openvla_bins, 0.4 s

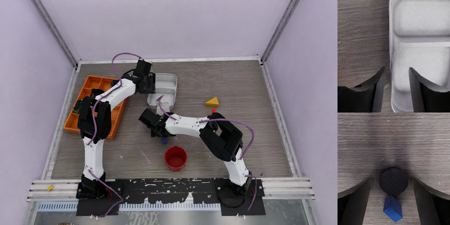R -26 96 1018, 2 -3 100, 100 -4 -2, 65. L -99 -118 1087, 18 -12 98, 98 2 -18, 36. Camera 952, -4 -49 -87

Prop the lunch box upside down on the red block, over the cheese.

128 128 128 128 128 128 185 128 128 129 128 129 129 0
